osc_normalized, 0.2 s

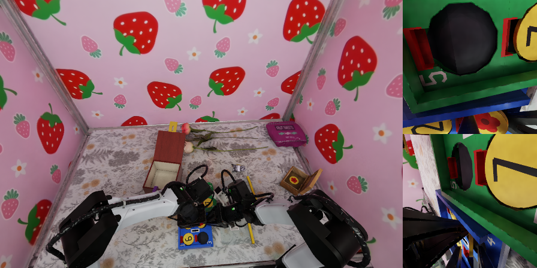R 185 -61 37, -3 84 -54, -2 -54 -84, 19. L 187 -21 26, 0 -21 -98, 1 -98 21, 0. Camera -75 -23 810, 68 -5 -73, -7 -100 0

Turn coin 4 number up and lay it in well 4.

[-0.002, -0.002, -0.002, 0.000, 0.000, 0.000, 0.61, 0.000, 0.000, 0.000, 0.000, 0.000, 0.000, 1.00]
